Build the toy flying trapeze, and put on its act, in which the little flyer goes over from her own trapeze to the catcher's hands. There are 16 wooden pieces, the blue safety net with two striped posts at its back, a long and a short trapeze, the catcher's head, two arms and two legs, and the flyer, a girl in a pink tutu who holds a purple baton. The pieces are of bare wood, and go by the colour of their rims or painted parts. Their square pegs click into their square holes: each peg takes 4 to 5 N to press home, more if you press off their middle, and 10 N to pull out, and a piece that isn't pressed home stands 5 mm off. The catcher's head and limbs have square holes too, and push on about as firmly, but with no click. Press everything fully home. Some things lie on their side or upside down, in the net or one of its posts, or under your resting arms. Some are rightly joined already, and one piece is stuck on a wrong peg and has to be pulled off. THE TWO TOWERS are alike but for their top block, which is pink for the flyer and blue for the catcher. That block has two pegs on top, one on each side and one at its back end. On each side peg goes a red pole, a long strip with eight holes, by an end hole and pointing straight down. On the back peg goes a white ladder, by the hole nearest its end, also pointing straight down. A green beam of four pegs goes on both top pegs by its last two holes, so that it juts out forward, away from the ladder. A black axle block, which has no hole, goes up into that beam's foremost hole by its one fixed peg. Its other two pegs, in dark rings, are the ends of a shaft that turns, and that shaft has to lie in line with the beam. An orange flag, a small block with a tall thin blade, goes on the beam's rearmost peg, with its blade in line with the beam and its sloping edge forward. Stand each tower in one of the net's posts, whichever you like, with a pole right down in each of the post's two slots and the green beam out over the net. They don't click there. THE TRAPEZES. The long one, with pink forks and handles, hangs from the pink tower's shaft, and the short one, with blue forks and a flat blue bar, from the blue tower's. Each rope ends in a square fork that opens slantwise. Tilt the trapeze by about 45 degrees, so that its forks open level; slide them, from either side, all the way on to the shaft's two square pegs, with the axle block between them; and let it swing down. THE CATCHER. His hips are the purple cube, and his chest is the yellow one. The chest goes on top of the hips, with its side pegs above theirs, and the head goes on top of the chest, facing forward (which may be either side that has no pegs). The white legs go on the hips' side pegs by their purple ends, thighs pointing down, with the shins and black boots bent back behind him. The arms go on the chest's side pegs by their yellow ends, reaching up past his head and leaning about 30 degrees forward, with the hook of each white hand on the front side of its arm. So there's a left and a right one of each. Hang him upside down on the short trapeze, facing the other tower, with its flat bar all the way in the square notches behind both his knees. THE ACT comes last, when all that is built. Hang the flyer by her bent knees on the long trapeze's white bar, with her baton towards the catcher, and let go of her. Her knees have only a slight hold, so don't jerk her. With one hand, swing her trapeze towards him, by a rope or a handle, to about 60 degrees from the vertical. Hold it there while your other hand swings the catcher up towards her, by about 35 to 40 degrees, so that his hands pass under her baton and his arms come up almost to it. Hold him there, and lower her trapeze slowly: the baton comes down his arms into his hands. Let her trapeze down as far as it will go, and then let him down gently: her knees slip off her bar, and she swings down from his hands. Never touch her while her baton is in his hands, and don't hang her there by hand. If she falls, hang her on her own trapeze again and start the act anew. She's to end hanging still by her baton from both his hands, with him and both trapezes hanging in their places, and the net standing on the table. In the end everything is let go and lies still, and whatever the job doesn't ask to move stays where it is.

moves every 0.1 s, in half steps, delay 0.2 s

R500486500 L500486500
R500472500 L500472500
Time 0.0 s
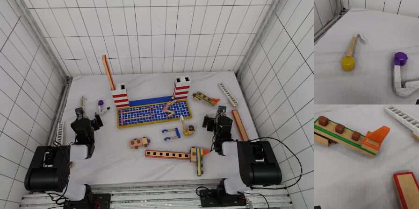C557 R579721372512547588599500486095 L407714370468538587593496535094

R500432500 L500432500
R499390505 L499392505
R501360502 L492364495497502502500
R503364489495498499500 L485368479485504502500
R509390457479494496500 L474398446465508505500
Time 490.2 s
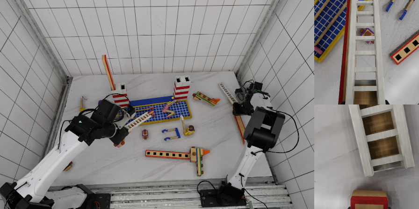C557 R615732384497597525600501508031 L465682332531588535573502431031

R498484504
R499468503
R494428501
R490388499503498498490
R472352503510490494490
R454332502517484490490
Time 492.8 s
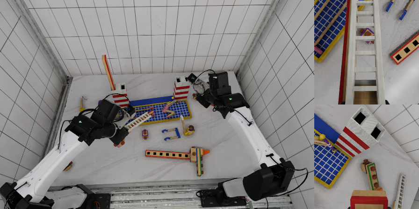C557 R546667374485564576563447557031 L465682332531588535573502431031

R444424473545482501490
R443426469548482501490
R448432469544484503490
R446430465545484505490
R446428465547484509490
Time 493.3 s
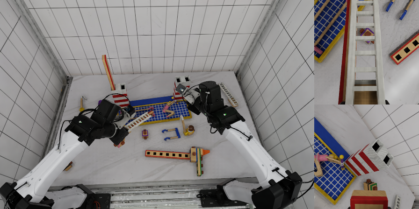C557 R532664366472551581552437557031 L465682332531588535573502431031

R447434462546484510490
R447436460546484510490
R448436457546484514490
R450440456546484514490
R450442453544484515490
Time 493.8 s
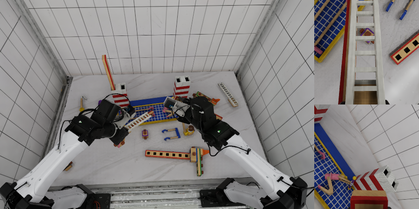C557 R520664357460538583544429554031 L465682332531588535573502431031

R452444452544484518490
R452446448543484521490
R457450444541484522490
R458450443542484523490
R460448442541484524490
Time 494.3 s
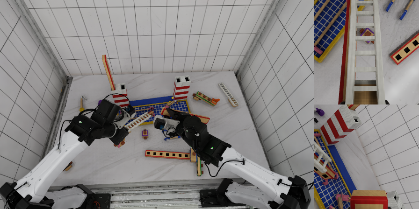C557 R506668343444524579536421549031 L465682332531588535573502431031

R477440462533492524490
R479442461533492524490
R477448455533490524490
R470466439532484522490
R480462456527490521490
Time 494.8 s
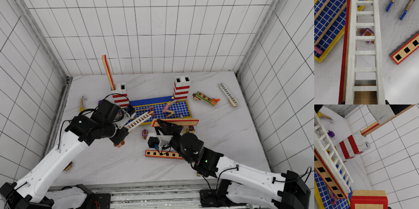C557 R497671331432511573533416543031 L465682332531588535573502431031

R480460460527490521490
R477464455529490520490
R471476441530484519490
R480472456525488518490
R478470464526490519490
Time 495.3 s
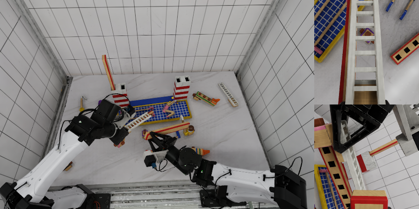C557 R490676320424503565528412538031 L465682332531588535573502431031

R471466464529488520490
R458482451531482516490
R451494466528482511490
R449488486526484512490
R451482500524488513490
